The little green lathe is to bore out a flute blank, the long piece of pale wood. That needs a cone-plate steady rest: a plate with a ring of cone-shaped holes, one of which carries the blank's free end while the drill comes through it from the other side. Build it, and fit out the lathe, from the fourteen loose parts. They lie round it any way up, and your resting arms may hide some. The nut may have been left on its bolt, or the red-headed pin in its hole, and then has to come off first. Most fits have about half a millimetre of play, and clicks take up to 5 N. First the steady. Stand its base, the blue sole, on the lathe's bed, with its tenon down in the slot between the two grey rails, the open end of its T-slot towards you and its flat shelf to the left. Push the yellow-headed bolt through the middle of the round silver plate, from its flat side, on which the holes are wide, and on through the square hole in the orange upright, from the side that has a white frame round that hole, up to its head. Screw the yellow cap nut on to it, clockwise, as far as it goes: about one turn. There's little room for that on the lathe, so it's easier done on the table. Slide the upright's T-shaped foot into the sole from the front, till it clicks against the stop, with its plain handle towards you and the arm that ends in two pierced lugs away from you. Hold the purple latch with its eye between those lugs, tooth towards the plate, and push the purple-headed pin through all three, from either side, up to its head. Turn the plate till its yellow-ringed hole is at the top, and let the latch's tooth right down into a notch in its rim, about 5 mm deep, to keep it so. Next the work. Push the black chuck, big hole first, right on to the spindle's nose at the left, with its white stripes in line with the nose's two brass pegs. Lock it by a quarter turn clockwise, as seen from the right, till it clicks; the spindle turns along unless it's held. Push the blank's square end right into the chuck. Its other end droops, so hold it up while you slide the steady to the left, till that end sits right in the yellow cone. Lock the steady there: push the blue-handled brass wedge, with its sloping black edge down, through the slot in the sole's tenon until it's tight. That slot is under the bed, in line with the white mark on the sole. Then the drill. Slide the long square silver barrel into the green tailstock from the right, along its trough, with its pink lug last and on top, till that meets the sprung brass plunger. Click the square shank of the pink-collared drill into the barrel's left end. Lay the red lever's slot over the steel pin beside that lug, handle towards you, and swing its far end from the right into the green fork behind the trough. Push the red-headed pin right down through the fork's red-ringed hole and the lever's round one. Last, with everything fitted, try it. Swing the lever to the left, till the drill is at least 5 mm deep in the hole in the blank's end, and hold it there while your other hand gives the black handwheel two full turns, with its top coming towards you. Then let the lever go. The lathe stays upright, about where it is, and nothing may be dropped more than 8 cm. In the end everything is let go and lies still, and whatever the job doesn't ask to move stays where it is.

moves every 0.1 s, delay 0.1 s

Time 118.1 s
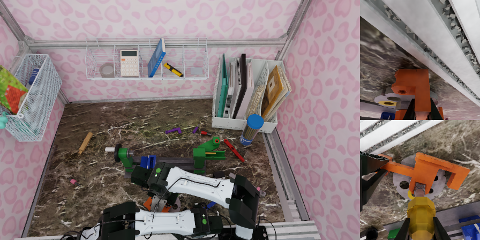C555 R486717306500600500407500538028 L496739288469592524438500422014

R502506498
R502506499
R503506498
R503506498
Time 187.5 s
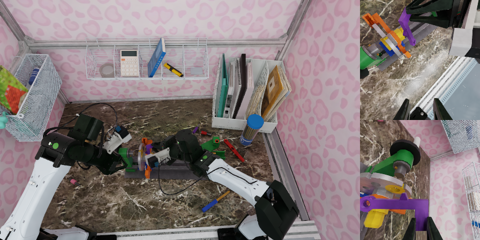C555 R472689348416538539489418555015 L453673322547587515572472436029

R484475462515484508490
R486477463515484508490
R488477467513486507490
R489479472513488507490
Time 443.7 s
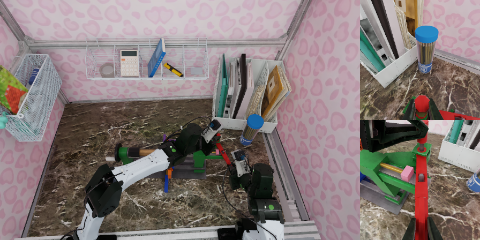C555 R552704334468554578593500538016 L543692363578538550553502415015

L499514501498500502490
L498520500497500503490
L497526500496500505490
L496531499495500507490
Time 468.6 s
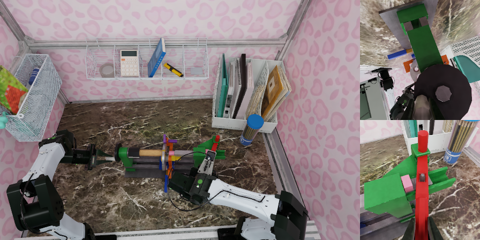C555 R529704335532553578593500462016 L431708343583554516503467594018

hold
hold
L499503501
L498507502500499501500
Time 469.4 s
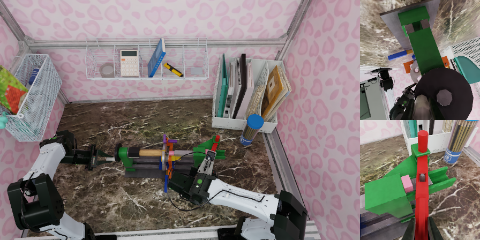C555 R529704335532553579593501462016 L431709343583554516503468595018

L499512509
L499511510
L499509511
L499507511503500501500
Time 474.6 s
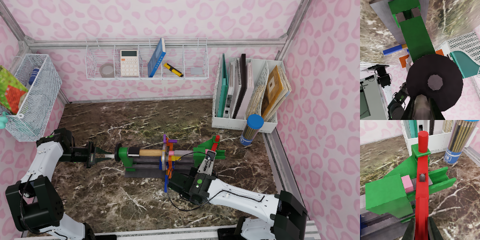C555 R529704335531553579593501462016 L431704344584551518501465594018

L497516500500500504500
L497516502500500504500
L497517503500500504500
L497516504500500503500
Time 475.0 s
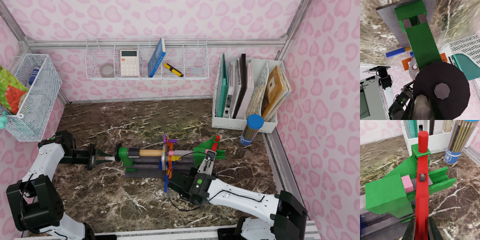C555 R529704335531553579593501462016 L431707343584552517501466594018

L498512504501500503500
L498508503501500503500
L498505503502500503500
L497504502502500502500
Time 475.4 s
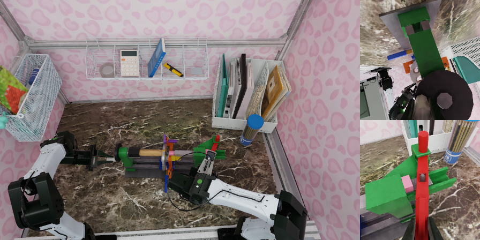C555 R529704335531553579593501462016 L431710344584552516502468595018

L497504502502500502500
L498504502
L499503502
L499502501
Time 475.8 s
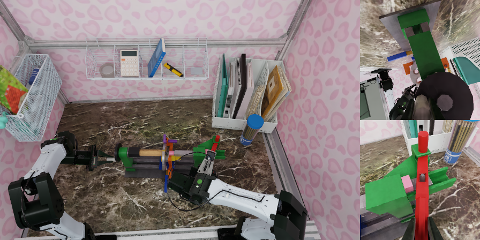C555 R529704335531553579593501462016 L431710344583553516502467594018

hold
hold
hold
hold
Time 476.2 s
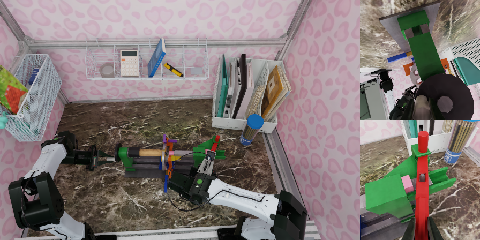C555 R529704335531553579593501462016 L431711344583553516503467594018

L499503502
L498506504
L498508506
L499509508
L499507509
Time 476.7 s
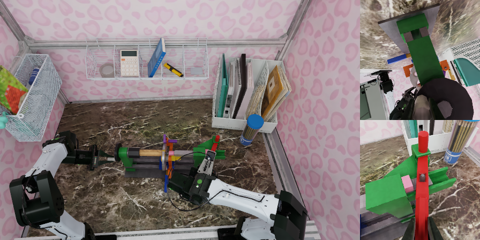C555 R529704335531553579593501462016 L431713345583554516503467594018

L499505509
L499504508
L499502509
L499501508
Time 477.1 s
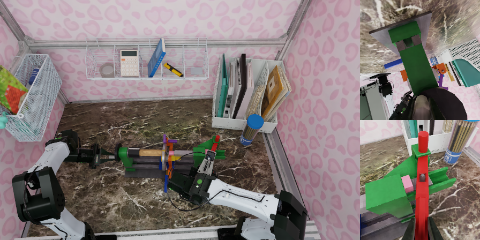C555 R529704335531553579593501462016 L431715349583553518503464593018

L499500508
L499499508
L499498507497499501500
L499498507497499501500
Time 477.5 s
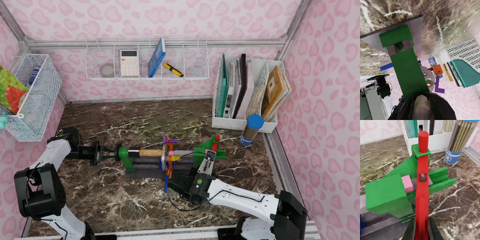C555 R529704335531553579593501462016 L431715353583553519503462593018

L499497506496499501500
L499496506495499501500
L499496505495499501500
L499497503494499501500
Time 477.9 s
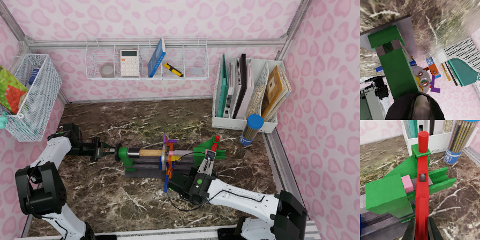C555 R529704335531553579593501462016 L431713357583552520503460592018

L499497502493499501500
L499496502493499501500
L499496502493499501500
L499495502494500501500
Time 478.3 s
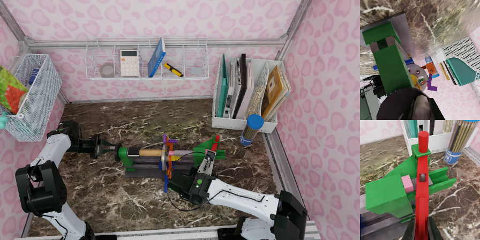C555 R529704335531553579593501462016 L431711358583552519503461592018

L499494502495500501500
L499492501496499501500
L499491501497499501500
L499489500497499501500
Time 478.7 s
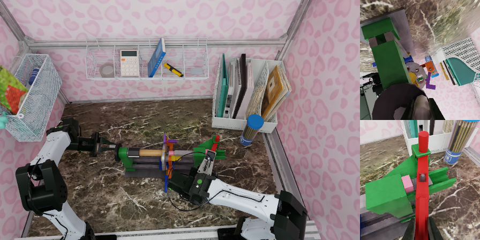C555 R529704335531553579593501462016 L431709359583553518503463593018

L499487500
L498486498
L498486497
L498485495
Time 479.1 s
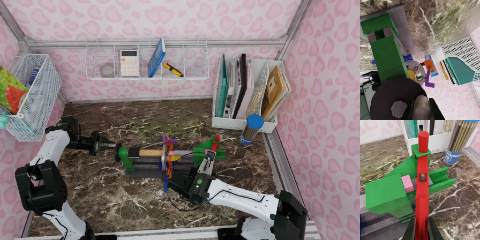C555 R529704335531553579593501462016 L431707359583553517503464593018

L498484494
L498483491
L497481489
L497480487
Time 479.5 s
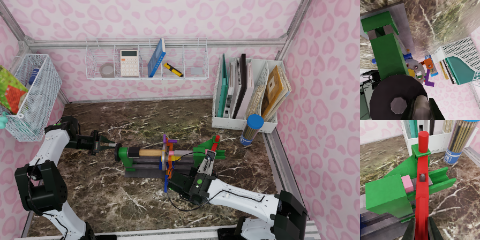C555 R529704335531553579593501462016 L431706359583553517503465594018

L497479485
L497481482
L497483480
L497486479
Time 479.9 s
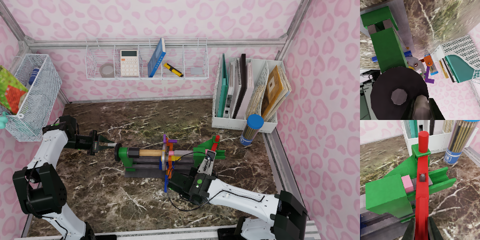C555 R529704335531553579593501462016 L431703357583553518503464593018

L497489478
L496492477497500501500
L496494475496500500500
L496497474495500500500
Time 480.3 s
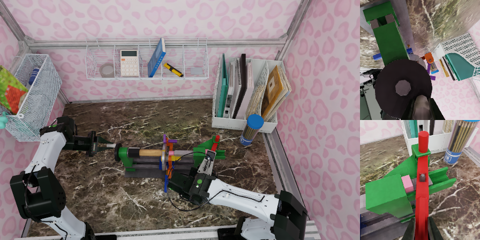C555 R529704335531553579593501462016 L431701355583553519503462592018

L496499473495499501500
L496503473494499501500
L496505473493499501500
L496509475492499501500
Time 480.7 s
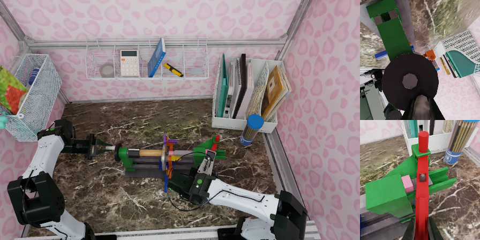C555 R529704335531553579593501462016 L431700352583552520503459591018

L496511476492499501500
L496514477491499502500
L497516478491500502500
L497519480491500502500
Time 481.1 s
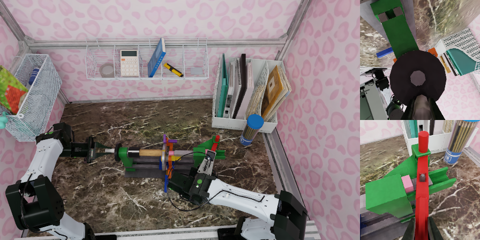C555 R529704335531553579593501462016 L431700349584550521502458591018

L497521481491500503500
L497523483490499503500
L497525485490500503500
L497526488491500504500
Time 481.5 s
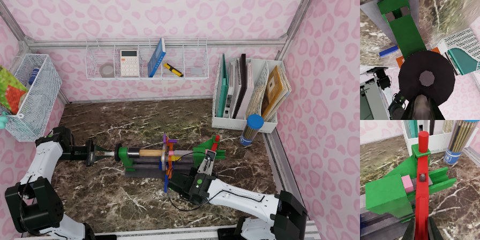C555 R529704335531553579593501462017 L431702346584550521502459591018

L497526492492500504500
L498526497494500504500
L498523501496500503500
L498519504498500503500
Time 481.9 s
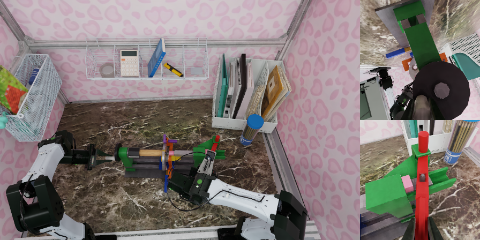C555 R529704335531553579593501462017 L431708343584552517502465594018

L499514506
L499510505
L499508506
L499507506
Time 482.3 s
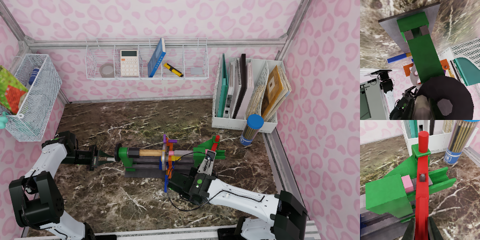C555 R529704335531553579593501462017 L431712345583553516503467594018

L499505506
L499503504
hold
L498499499
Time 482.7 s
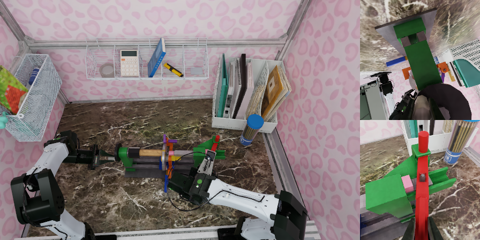C555 R529704335531553579593501462017 L431714346583554517503466594018

L498498499
L498498498
L499498498
L499498498
L499498499
L498498499
L498498500
L499498500
L499498500
L499499500
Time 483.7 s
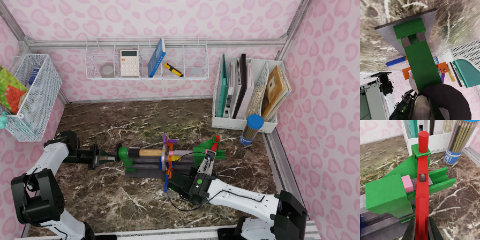C555 R529704335531553579593501462017 L431714346583554517503466594018

hold
hold
hold
R503500499499498500500 L499499500501500500529
R505500498499496499500 L499499500501500500529
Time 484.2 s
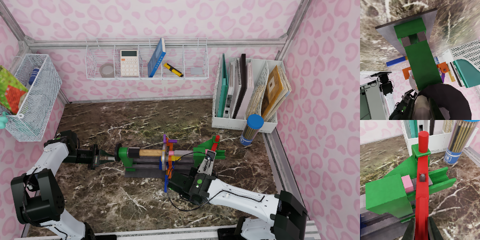C555 R529704334531553579593501463017 L431714347582554517503466594024

R508501497499493499500 L502499498500500499516
R510503496499491499500 L507501494498501498500
R512504496499489498500 L507501493497501498500
R512504497499488498500 L506501493497501498500
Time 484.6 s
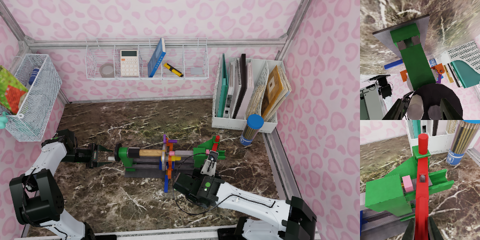C555 R531703333525554581595503469017 L429713348581555520503463593046

R513505498499488497500 L505501494497501498500
R512506498499488496500 L505501494497501498500
R512507499499488496500 L496496495
R512507499498488495500 L488491495
